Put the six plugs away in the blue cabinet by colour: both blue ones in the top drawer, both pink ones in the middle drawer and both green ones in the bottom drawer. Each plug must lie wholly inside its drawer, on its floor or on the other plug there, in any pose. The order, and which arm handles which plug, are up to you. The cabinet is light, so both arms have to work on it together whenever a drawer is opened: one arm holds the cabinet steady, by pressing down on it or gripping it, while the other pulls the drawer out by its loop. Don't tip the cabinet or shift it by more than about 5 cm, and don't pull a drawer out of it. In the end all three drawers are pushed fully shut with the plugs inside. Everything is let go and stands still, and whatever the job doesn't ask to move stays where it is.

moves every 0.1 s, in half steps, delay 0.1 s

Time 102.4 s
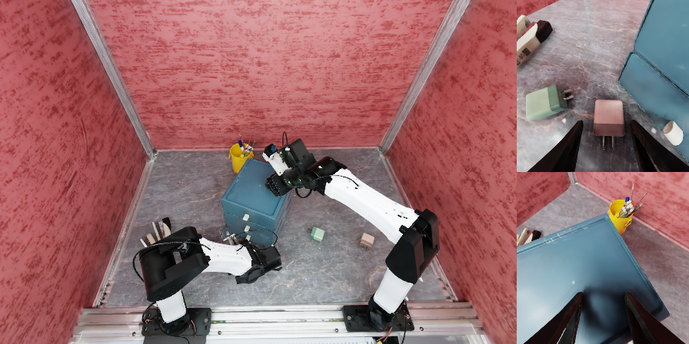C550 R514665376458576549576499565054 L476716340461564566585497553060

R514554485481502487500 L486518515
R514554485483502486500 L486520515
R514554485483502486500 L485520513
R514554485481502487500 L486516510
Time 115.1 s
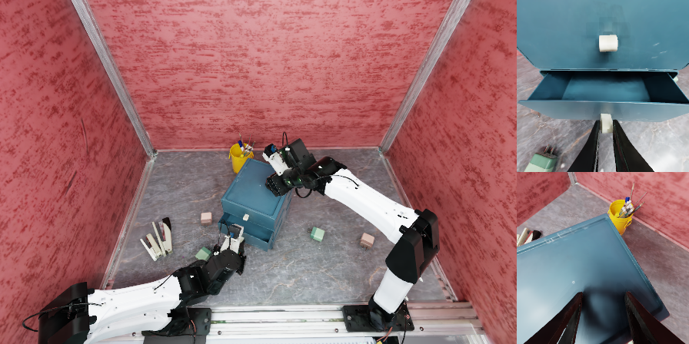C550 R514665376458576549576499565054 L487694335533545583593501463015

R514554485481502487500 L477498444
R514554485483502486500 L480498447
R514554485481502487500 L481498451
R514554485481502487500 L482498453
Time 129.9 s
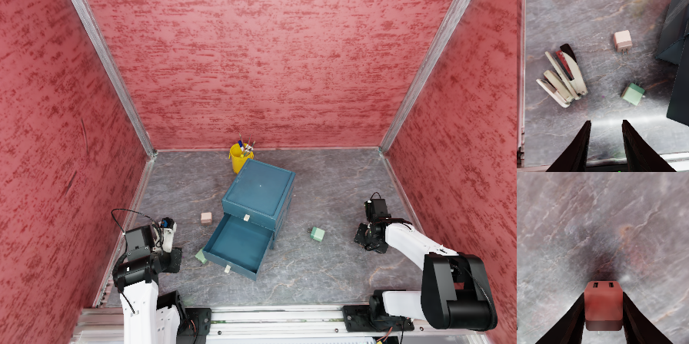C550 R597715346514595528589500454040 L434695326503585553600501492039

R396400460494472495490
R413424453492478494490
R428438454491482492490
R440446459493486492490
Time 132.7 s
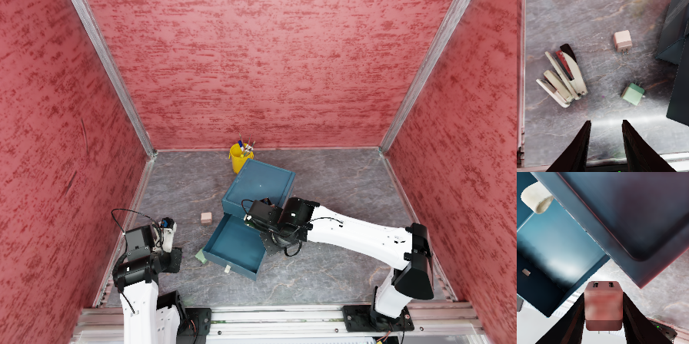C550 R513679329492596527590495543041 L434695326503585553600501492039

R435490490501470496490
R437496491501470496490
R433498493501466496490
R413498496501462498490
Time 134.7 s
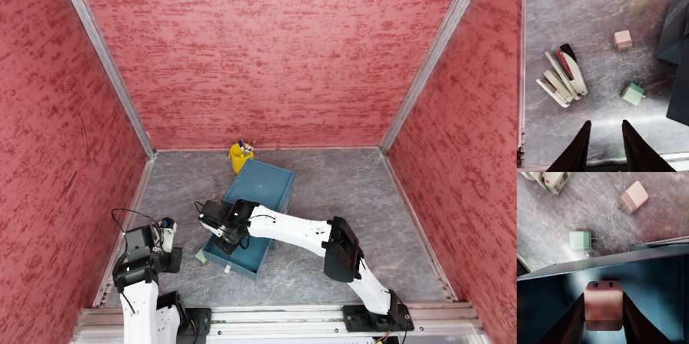C550 R475696334477596516554499584041 L434695326503585553600501492039

R490526507
R492520507
R493514504
R495510504
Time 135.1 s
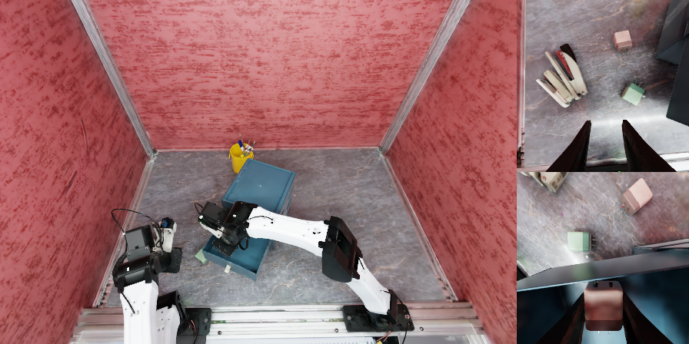C550 R475698335477596516553499585041 L434695326503585553600501492039

R496508501
R496508501
R496508501
R496508501
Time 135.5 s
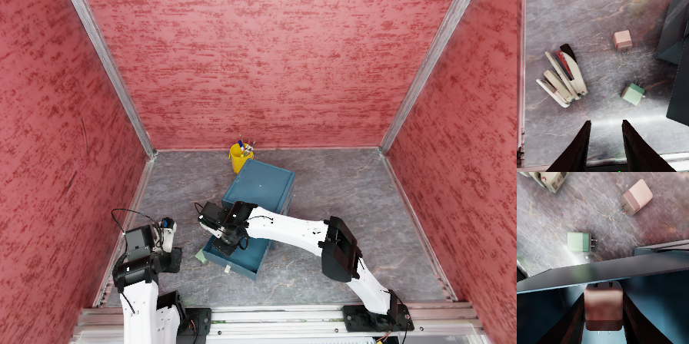C550 R474699335477596516553499585041 L434695326503585553600501492039

R498506501
hold
hold
hold
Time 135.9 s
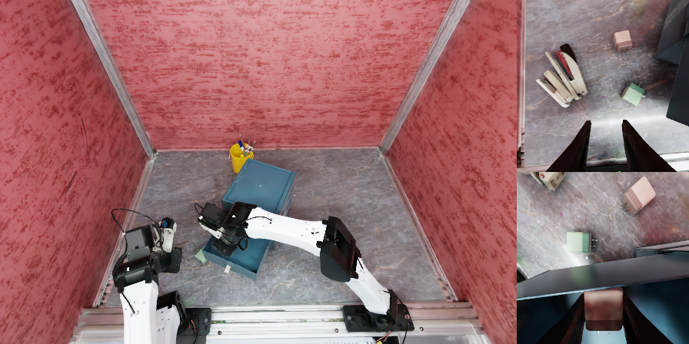C550 R474700335477596515552499585041 L434695326503585553600501492039

R501498502500500500514
R501498502500500500514
R501498502500500500514
hold
hold
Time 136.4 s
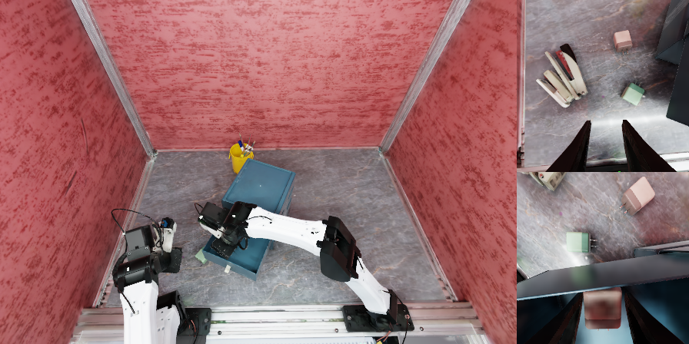C550 R474700335477596515552499585053 L434695326503585553600501492039

hold
R501482498
R503468497
R507442494502502501500 L502478506
R512426492504504501500 L506456513498500501500
R517416489509506502500 L515450537492496500515
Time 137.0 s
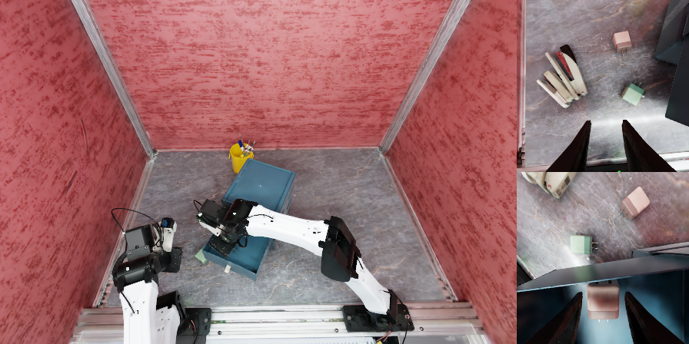C550 R474695335475596516552499585053 L435694327504585553600501491039

R519408486511508503500 L520460555483488499515
R524404489515510502500 L520476561477482499509
R526384488519512507500 L512494569477474500509
R531372491520512511500 L510502576482472503508
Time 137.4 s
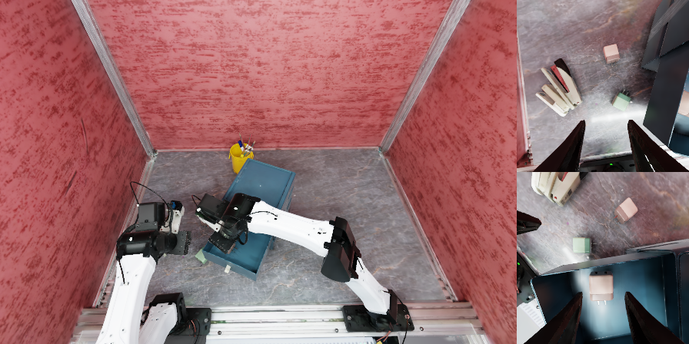C550 R474687336476595520554497584053 L440687335506590544599498489056

R538366495520514511500 L513512580482474503505
R535388498517512509500 L505506561491478505500
R543394506518512511500 L506508563493478504506
R555402511515514510500 L510512564490480503506
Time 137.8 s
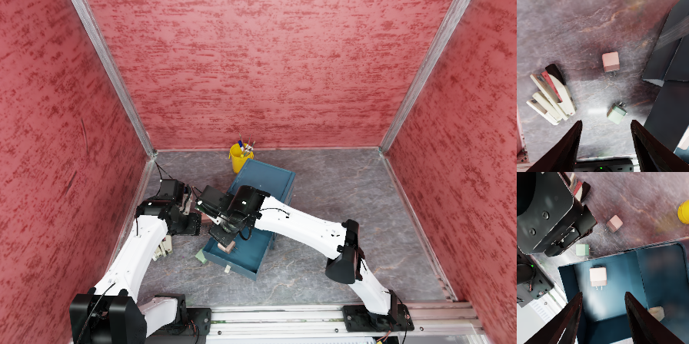C550 R476673336472592528558493581053 L444690347503594533600498497063

R561396517516516512500 L518520576486480502500
R552412514514514511500 L511518559490484501500
R560422533512514513500 L511524553490484503500
R566430547512516513500 L511530551490484503500
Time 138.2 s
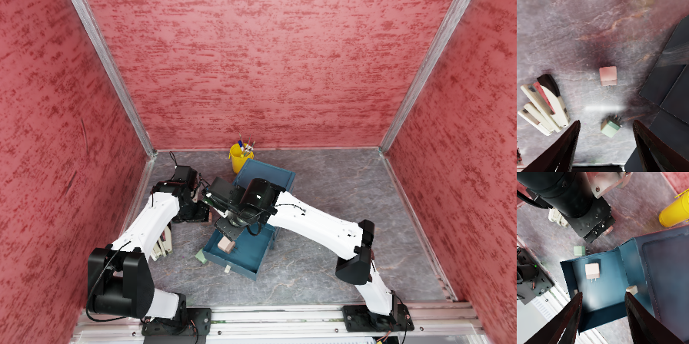C550 R481664338470589533560491579053 L448693357502597526600497503067

R576430559513516515500 L519540563487486504500
R555436546513512515500 L512536547488488503500
R549444546511508517500 L507536529493490504500
R546456551509506516500 L501534516497490503500
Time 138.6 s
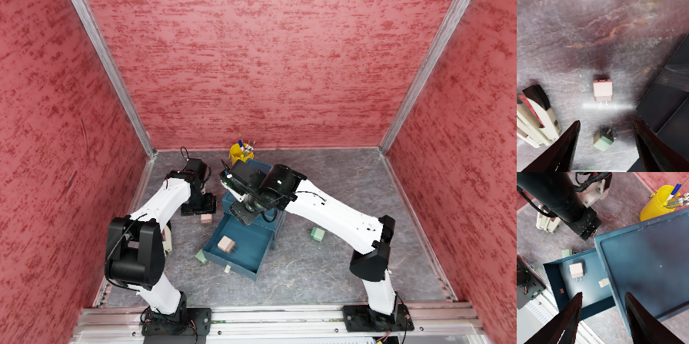C550 R491658347470587538567491573053 L451699366501598519600498507067

R553462559509506516500 L501542516497492505500
R542460550509506516500 L500540513497494505500
R539460547509504516500 L495530506497494505500
R539462547509502518500 L493516498497496505500
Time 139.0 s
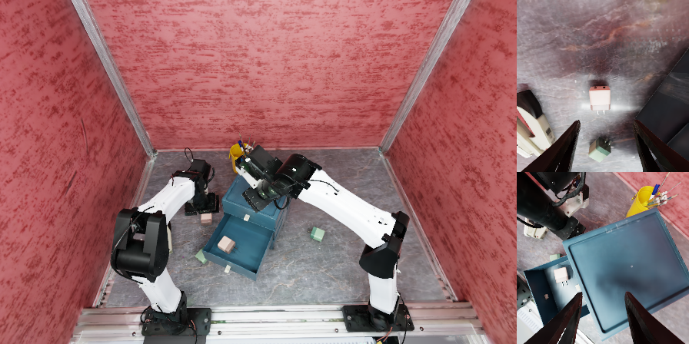C550 R500657357470586541572493569053 L453703369501598519600498509067

R545468555508502519500 L490514493497496505500
R540468544507502517500 L489514491495496506500
R536468546509502518500 L491514490495496506500
R534476544509500518500 L490514488495496504500
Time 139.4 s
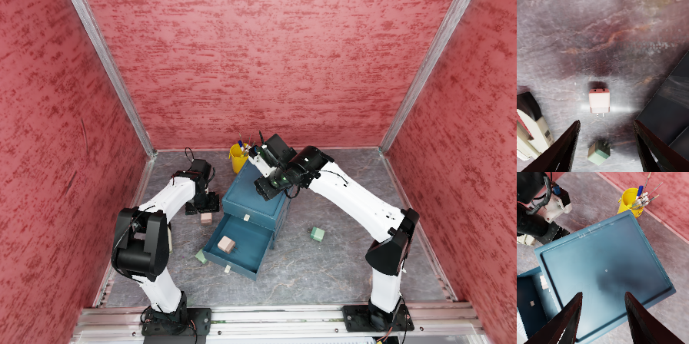C550 R507658366468585542575495566053 L452703370500598520599498510067

R533478540509500516500 L493512490495498504500
R532490545511502516500 L496508493
R526504540511502516500 L497504497
R513498521510498514500
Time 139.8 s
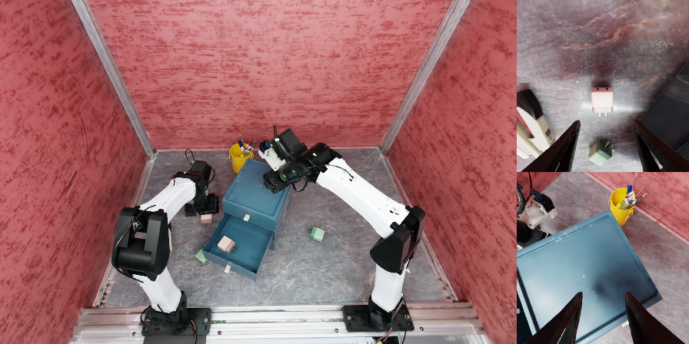C550 R514661374467584543577498564053 L452705369498598518599500511067

R501492512510498514500
R493488506512496513500
R496496499512498511500
R497504497509498508500
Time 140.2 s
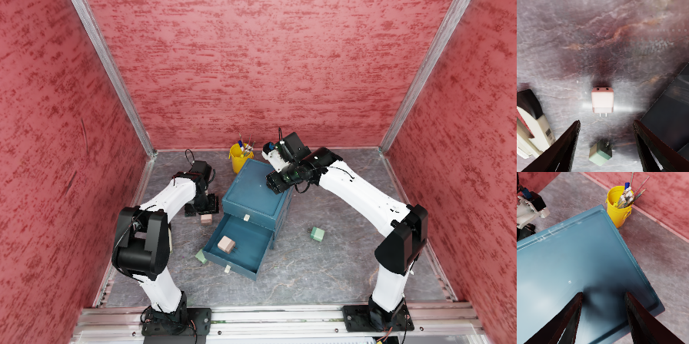C550 R515665377464582544577499564053 L451705369498598518599500511067

R499510496504498505500
R500518494
R505526488496500499500
R509532483493500496500
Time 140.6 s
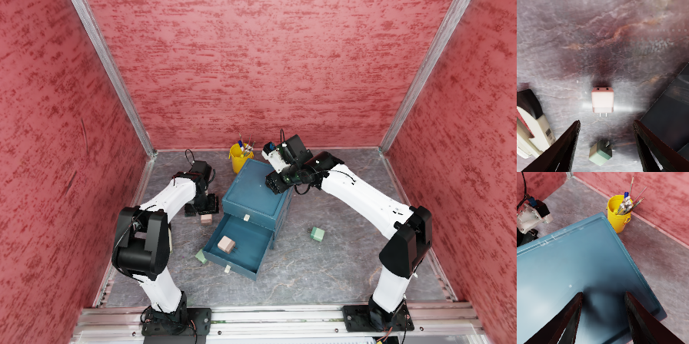C550 R514665378461579548577499564053 L451705369498598518599500511067

R511534482492500494500
R513540480490500493500
R516544477487500491500
R516550477486500489500
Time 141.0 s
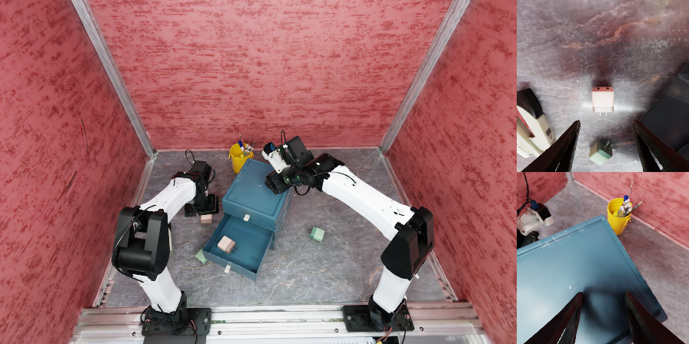C550 R513665378460577549576499564053 L451705368498598518599500511067

R517556474484500488500
R519558473483500486500
R519558473481500487500
R519558473481500487500
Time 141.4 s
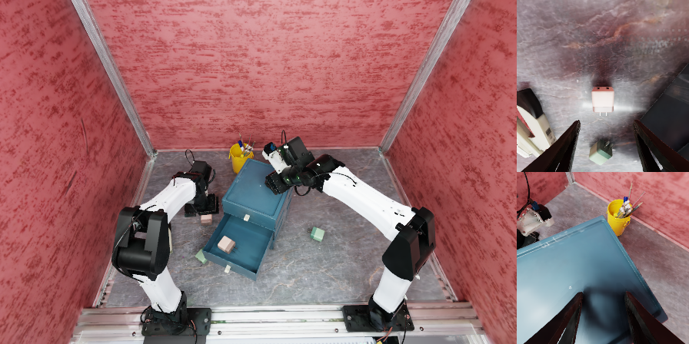C550 R513665378459577549576499564053 L451705368498598518599500511067

R519558472481500487500
R519558473481500487500
R519558473481500487500
R519558472481500487500
R519558472481500487500
R519558473481500487500
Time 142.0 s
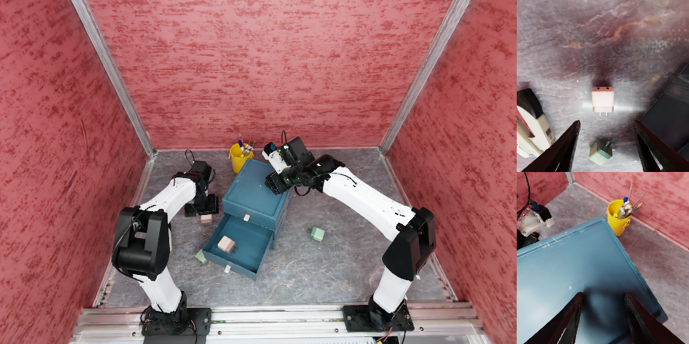C550 R513665378459576550576499564053 L451705368498598518599500511067

R519558472481500485500 L497516503
R519558472481500485500 L492532507500498500500
R519558473481500485500 L491546511
R519558472481500485500 L493550519
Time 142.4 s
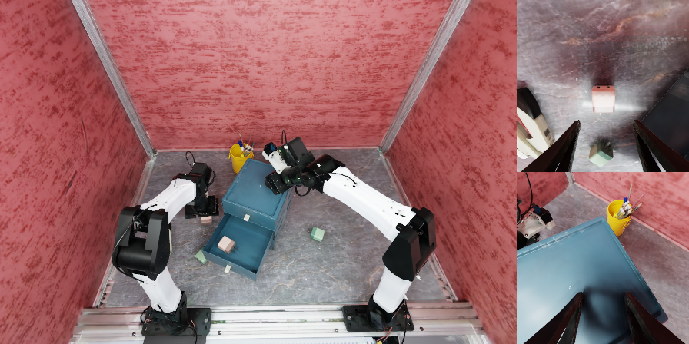C550 R513665378459576550576499564053 L451708367497599516599501512067

R519558472481500485500 L495544524506498498500
R519558472481500487500 L497534526508500498500
R519558473481500487500 L499522525508500498500
R519558473481500485500 L499518523508500498500
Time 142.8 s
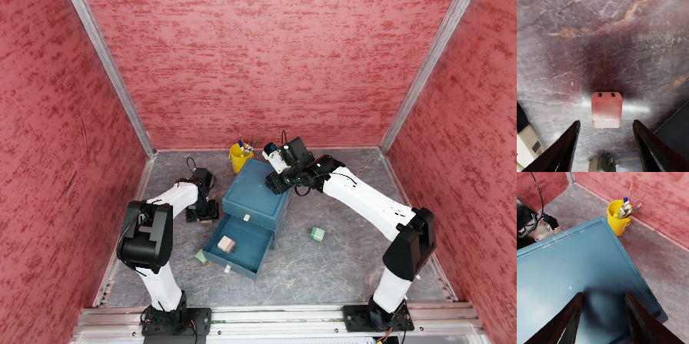C550 R513665378459576550576499564053 L450715368497599515599501513067

R519558472481500485500 L500518521508502498500
R519558472481500485500 L499520517506502498500
R519558472481500485500 L501520516
R519558473481500485500 L501520516
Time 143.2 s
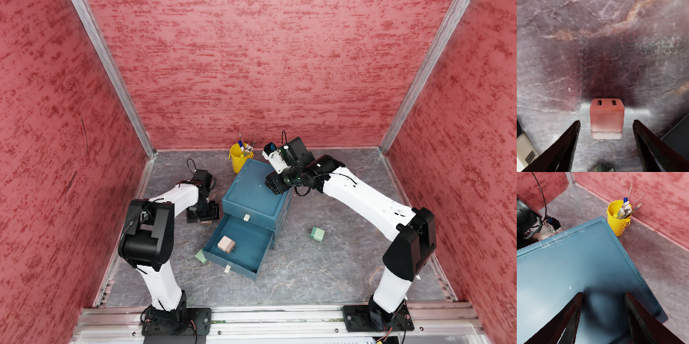C550 R513665378459576550576499564053 L450717369497599516599501513067

R519558473481500485500 L501516516
R519558472481500485500 L500512513
R519558472481500485500 L500506513
R519558472481500485500 L499504511
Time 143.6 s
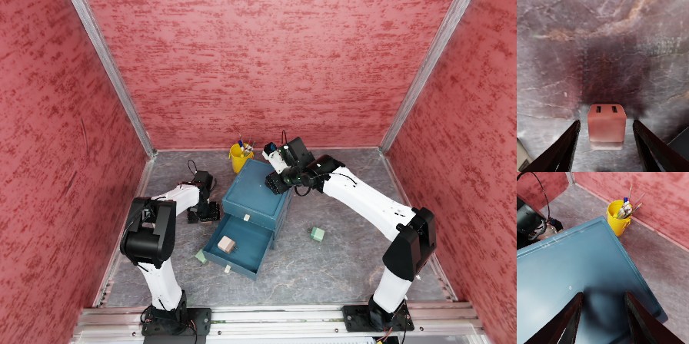C550 R513665378459576550576499564053 L450720370497599516599501513067

R519558473481500485500 L499502511
R519558473481500485500 L499502511
R519558473481500485500 L500502508
R519558472481500485500 L502502506
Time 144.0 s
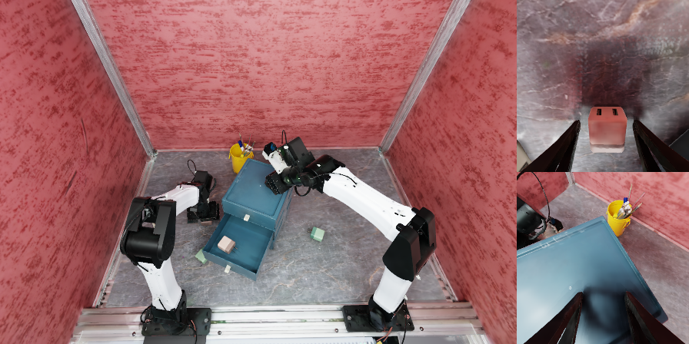C550 R513665378459576550576499564053 L450720371497598517599501512067

R519558472481500485500 L501500504
R519558472481500485500
R519558473481500485500
R519558472481500485500
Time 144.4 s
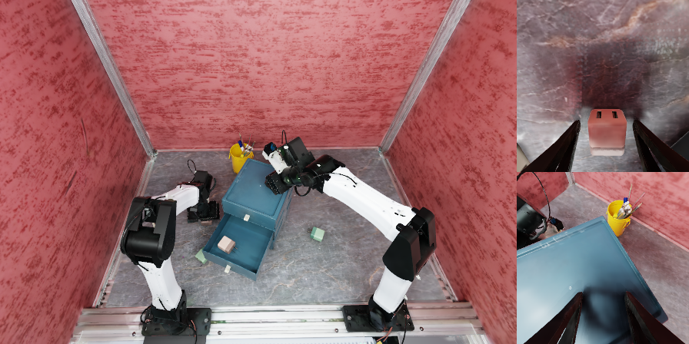C550 R513665378459576550576499564053 L450720371497598518599500512067

R519558472481500485500
R519558472481500485500 L500498500500498500460
R519558472481500485500 L500500500500500500460
R519558472481500485500 L500500500500500500460
R519558472481500485500 L500500500500500500460
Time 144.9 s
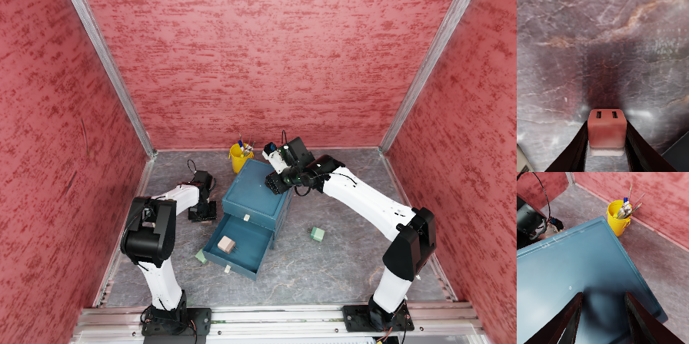C550 R513665378459576550576499564053 L450720371497598518599500512041

R519558473481500485500 L500500500500500500460
R519558472481500485500 L500500500500498500460
R519558472481500485500 L501476496500500500490
R519558473481500485500 L502452491500502500490
R519558473481500485500 L503414476506518498490
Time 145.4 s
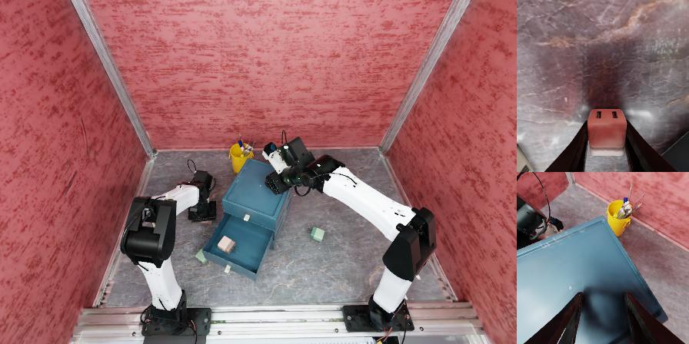C550 R513665378459576550576499564053 L450720371497598518599501512041

R519558472481500485500 L507376467513532496490
R519558472481500485500 L512360461519544492490
R519558472481500485500 L514370454517552493490
R519558473481500485500 L518398447509556495490
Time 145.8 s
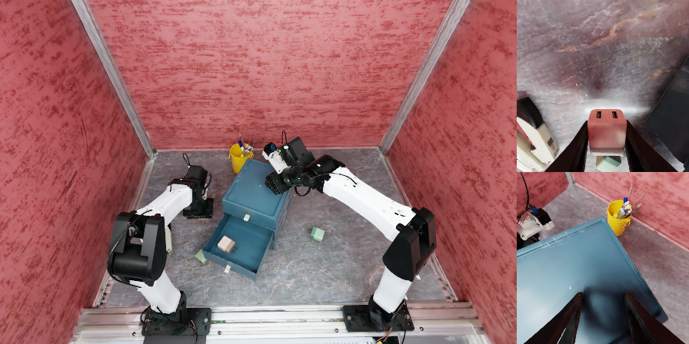C550 R513665378459576550576499564053 L450704367502597524600499499041

R519558473481500485500 L522412446505558494490
R519558473481500485500 L527414450507558494490
R519558472481500485500 L528412452508560493490
R519558472481500485500 L532414453508560493490
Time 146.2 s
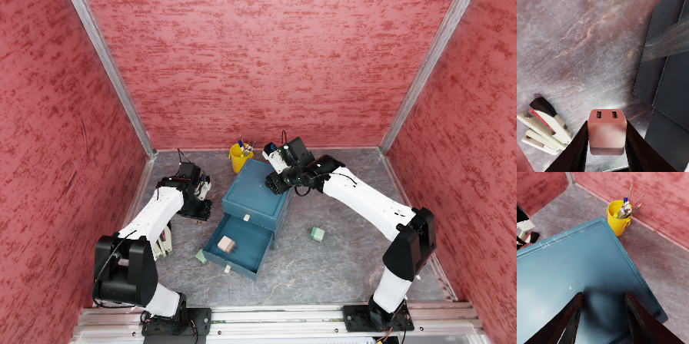C550 R513665378459576550576499564053 L452693360510596525596497473041

R519558473481500485500 L533418451508560493490
R519558473481500485500 L537430448507562496490
R519558472481500485500 L542436444505562496490
R519558472481500485500 L548446442504562499490
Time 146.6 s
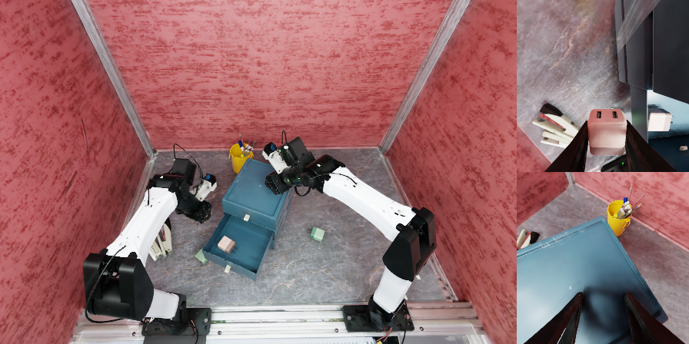C550 R513665378459576550576499564053 L456683354518596523585497448041

R519558472481500485500 L554452442504562499490
R519558473481500485500 L558462441504562501490
R519558472481500485500 L556466442505560503490
R519558472481500485500 L558472441507558504490
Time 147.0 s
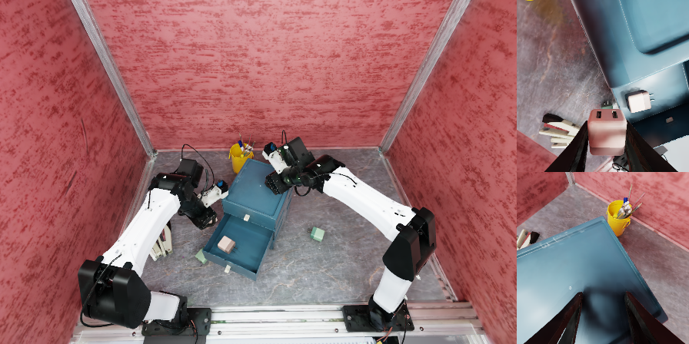C550 R513665378459576550576499564053 L463680347522596517567498425041

R519558472481500485500 L556476444508556506490
R519558472481500485500 L557484446510556507490
R519558472481500485500 L553492447509554510490
R519558472481500485500 L550500450509552510490
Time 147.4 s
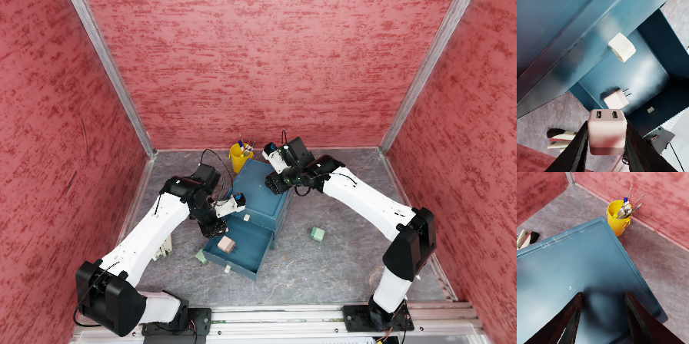C550 R513665378459576550576499564053 L473678339523597512542501409041

R519558472481500485500 L548506450509550510490
R519558472481500485500 L547514453509550510490
R519558473481500485500 L549518461509552510490
R519558473481500485500 L552526472508552506490
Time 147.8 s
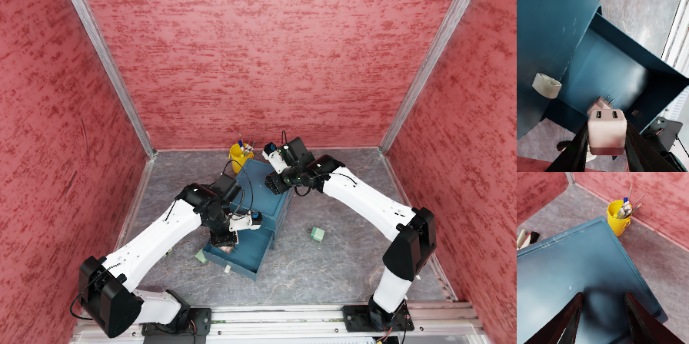C550 R513665378459576550576499564053 L482681331520598507515504401041

R519558472481500485500 L557536481506552505490
R519558472481500485500 L555548490503548503490
R519558473481500485500 L550548494502542501490
R519558473481500485500 L543542498504536499490
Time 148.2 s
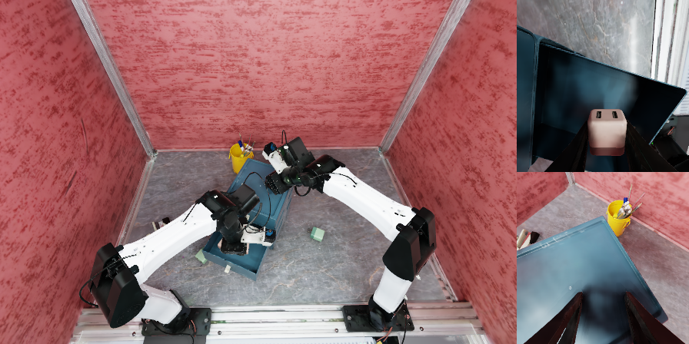C550 R513665378459576550576499564053 L490688327517598502489504401041

R519558473481500485500 L535528498503528497490
R519558472481500485500 L527522498503520497490
R519558472481500485500 L520520498503514495490
R519558472481500485500 L513520496501510496490
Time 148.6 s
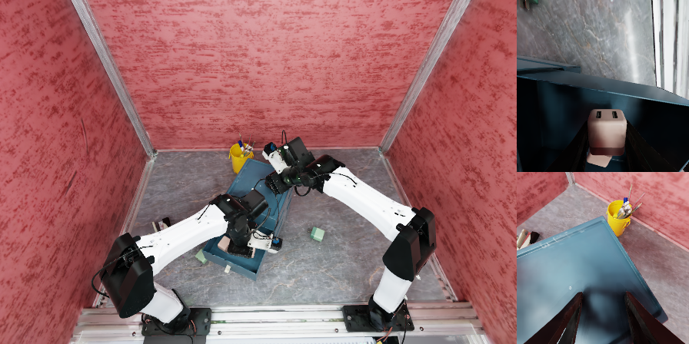C550 R513665378459576550576499564053 L494693328517599501478505403041

R519560473481500485500 L511520495501508498490
R519558473481500485500 L513516494501506498490
R519558472481500485500 L513516494501506496490
R519558472481500485500 L513516494501506496490
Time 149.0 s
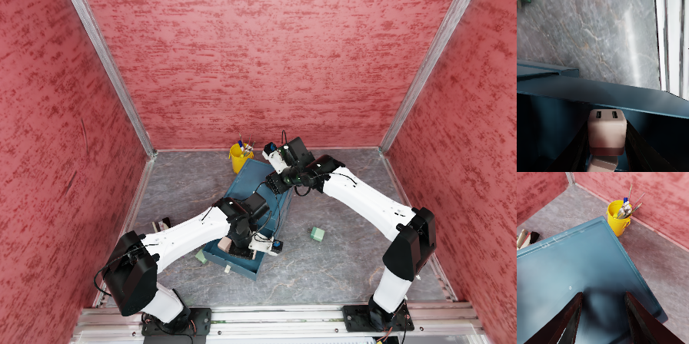C550 R513665378459576550576499565053 L495697328517599501475505403041

R519558472481500485500 L511514495499506498490
R519558473481500485500 L511508495499506498490
R519558472481500485500 L508502493
R519558473481500485500 L508498491
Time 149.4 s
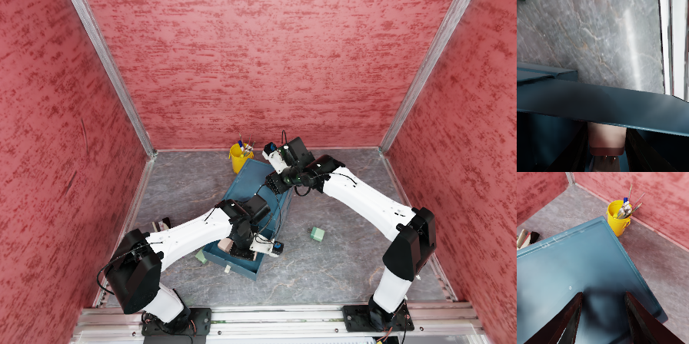C550 R513665378459576550576499565054 L495699328517599501474505403041

R519558473481500485500 L506498492
R519558472481500485500 L505498490
R519558472481500485500 L505498490
R519558472481500485500 L504498493
R519558473481500485500 L503496495
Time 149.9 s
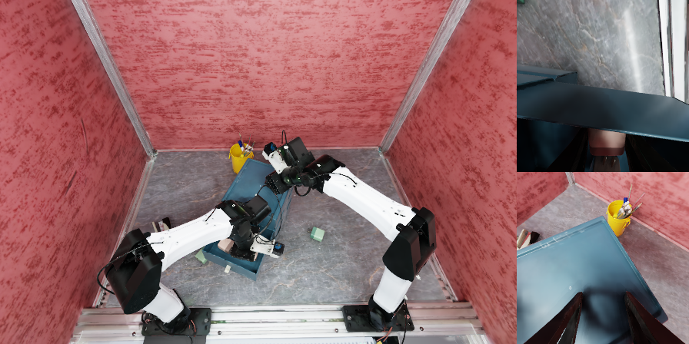C550 R513665378459576550576499565054 L496699328517599501473505404041

R519558472481500485500 L501496496
R519558472481500485500 L501496496
R519558473481500485500 L501496496
R519558472481500485500 L501496498
R519558472481500485500
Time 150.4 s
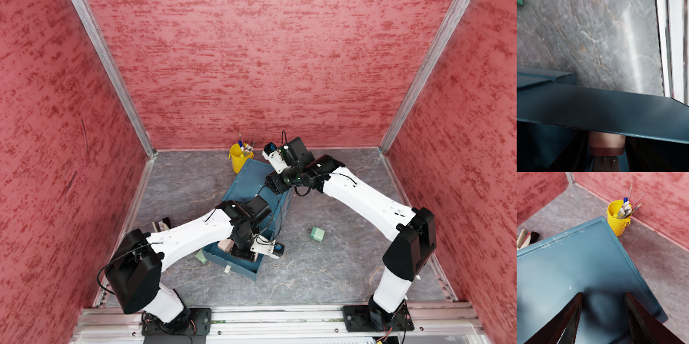C550 R513665378459576550576499565054 L496699327517599500473505404041

R519558472481500485500
R519558472481500485500
R519558473481500485500 L500498500502500499514
R519558473481500485500 L500498500502500499514
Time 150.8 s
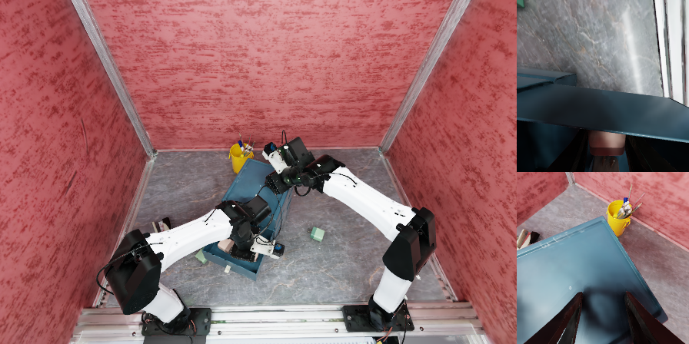C550 R513665378459576550576499565054 L496699327518598500472505404041

R519558472481500485500 L500500500500500500513
R519558473481500485500
R519558472481500485500
R519558472481500485500
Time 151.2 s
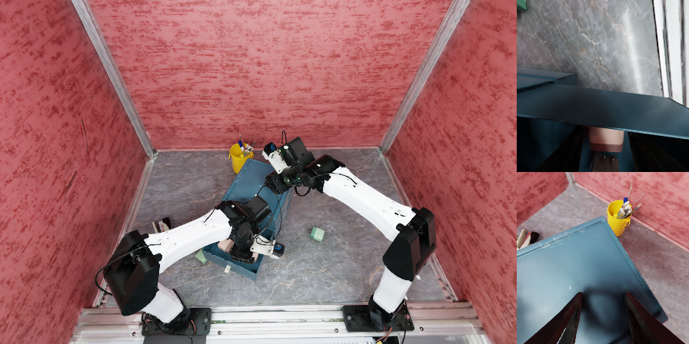C550 R513665378459576550576499565054 L496699327518598500472506404053

R519558472481500485500 L496478501500498500500
R519558472481500485500 L494452500500496500500
R519558473481500485500 L493420498498480494500
R519558472481500485500 L491394498499466488500
R519558472481500485500 L486402487497452484500
R519558473481500485500 L480420481494446485500
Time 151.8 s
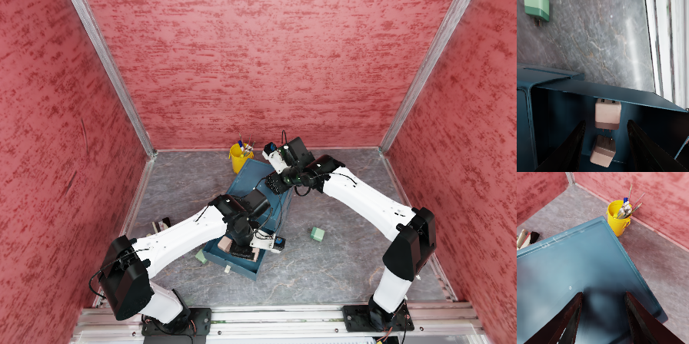C550 R513665378459576550576499565054 L497688327523597503479508403053

R519558472481500485500 L476444474492442486500
R519558472481500485500 L478454475494440485500
R519558472481500485500 L480462475497438482500
R519558473481500485500 L478472473499436484500
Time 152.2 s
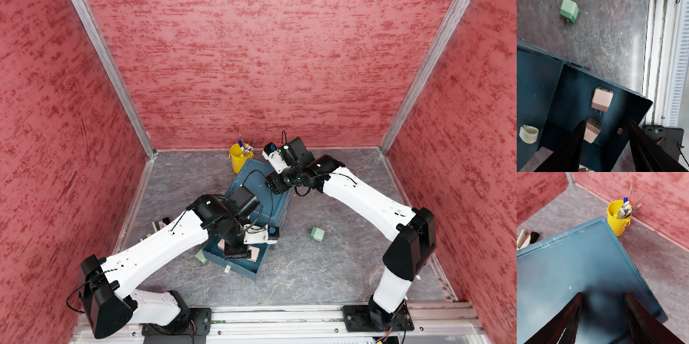C550 R513665378459576550576499565054 L493678323530595509505508400053

R519558472481500485500 L476484474502438485495
R519558472481500485500 L475488480504436486495
R519558472481500485500 L473492487508434483495
R519558472481500485500 L476494490511432482500
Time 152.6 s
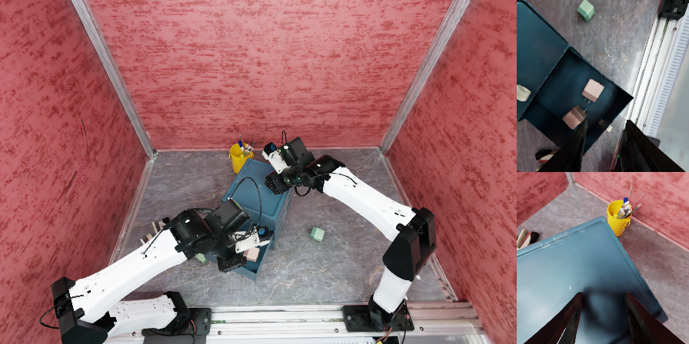C550 R513665378459576550576499565054 L490675316535592517530506405049

R519558473481500485500 L476498495513432480500
R519558472481500485500 L476500497515432479500
R519558472481500485500 L473504502516432477500
R519558473481500485500 L473508502518432476500
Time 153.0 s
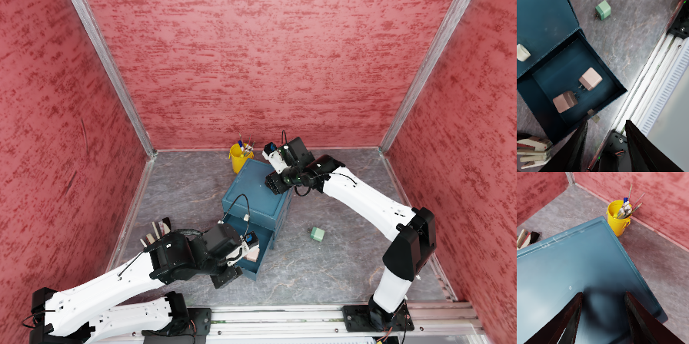C550 R513665378459576550576499565054 L485676309537588528552505415047

R519558472481500485500 L473508506519432478494
R519558472481500485500 L474508510520434477494
R519558472481500485500 L473506516520436477500
R519558472481500485500 L468514518522436481500
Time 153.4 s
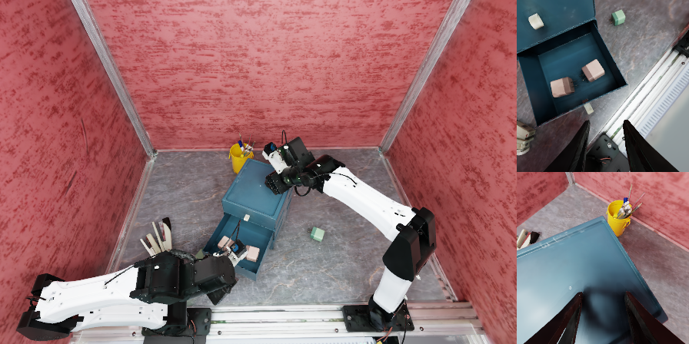C550 R513665378459576550576499565054 L482679304539583541569503428042

R519558473481500485500 L467516522523438481500
R519558473481500485500 L468520526525440480500
R519558472481500485500 L473536543525442480500
R519558472481500485500 L479550556527446478500
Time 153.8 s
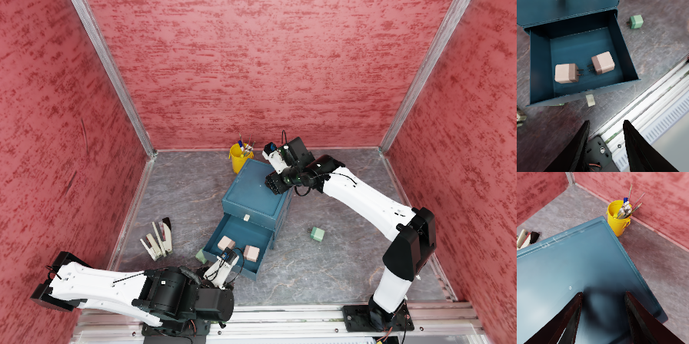C550 R513665378459576550576499565054 L479684303534578552582502443042

R519558473481500485500 L487542556523458481500
R519558472481500485500 L510516562519472480500
R519558472481500485500 L529490569517482480500
R519558472481500485500 L539482584516490485500
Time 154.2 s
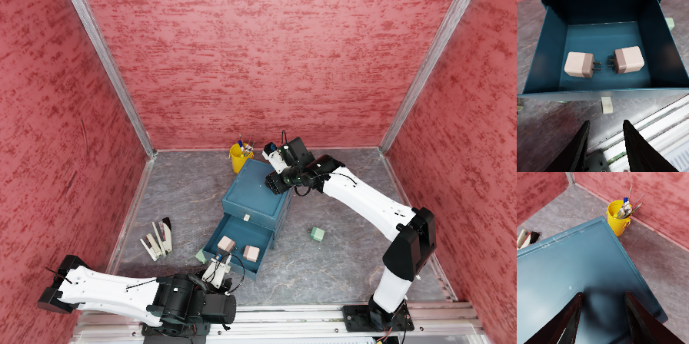C550 R513665378459576550576499565054 L476694309526574562592501460042

R519558473481500485500 L546484586514500492500
R519558472481500485500 L554484591515508494500
R519558473481500485500 L560482591517512495500
R519558472481500485500 L559482581519512494500
